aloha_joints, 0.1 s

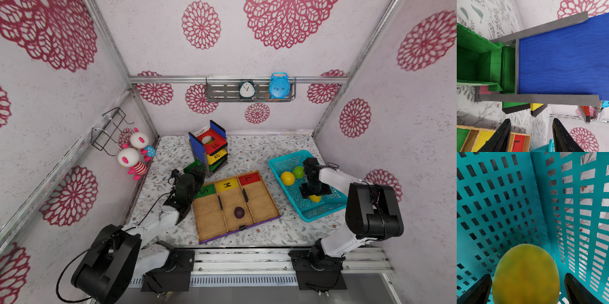R joints -4 98 55 -46 23 -6, 278 -392 38, 1 -40 -91, 3 -91 40, 81. L joints -22 73 23 31 -10 -81, 358 194 154, 93 -19 -31, 24 -30 92, 49. Camera -61 61 800, 64 0 -77, -1 -100 0
[-0.387, 1.281, 0.410, 0.546, -0.171, -1.412, 0.53, -0.067, 1.710, 0.967, -0.805, 0.402, -0.100, 0.88]

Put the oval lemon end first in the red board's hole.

[-0.387, 1.281, 0.410, 0.546, -0.171, -1.412, 0.54, -0.067, 1.710, 0.967, -0.805, 0.402, -0.100, 0.80]
